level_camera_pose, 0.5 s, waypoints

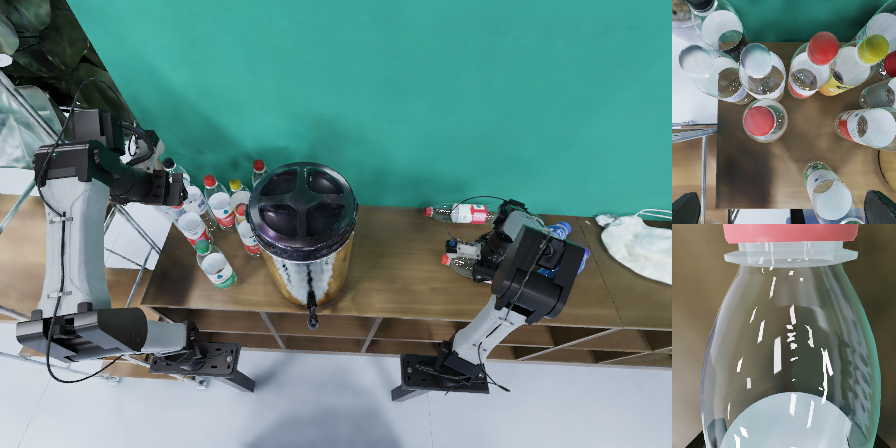R 432 839 388, 3 100 -4, 32 2 95, 67. L -367 561 433, 3 89 46, 100 -1 -4, 92. Camera 1155, 2 84 54, 100 -2 0
R608710347503600496532502595067 L408640358503589546600499496092

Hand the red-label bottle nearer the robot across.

R608710347503600497532502595059
